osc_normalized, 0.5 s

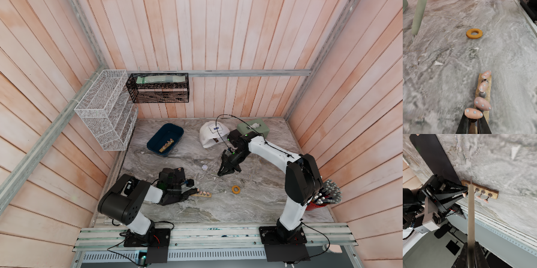R 241 -32 143, -35 64 -69, -24 -77 -59, 7. L 199 85 37, 10 -90 -42, -100 -9 -4, 10. Camera -113 62 871, 64 -1 -77, -2 -100 0

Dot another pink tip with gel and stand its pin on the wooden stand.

[0.001, 0.001, 0.001, -0.003, 0.007, 0.002, 1.00, 0.002, -0.004, -0.003, -0.002, 0.005, 0.003, 1.00]
